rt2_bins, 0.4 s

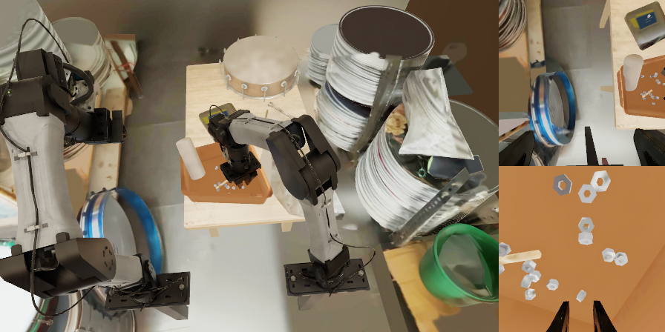R 284 -31 31, -9 -4 -100, 43 -90 0, 23. L 277 274 306, 47 -1 -88, 0 -100 2, 92. Camera -174 -29 833, 54 -3 -84, -7 -100 -1

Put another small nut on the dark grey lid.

0 127 128 120 128 128 128 189 128 128 128 128 128 128 0
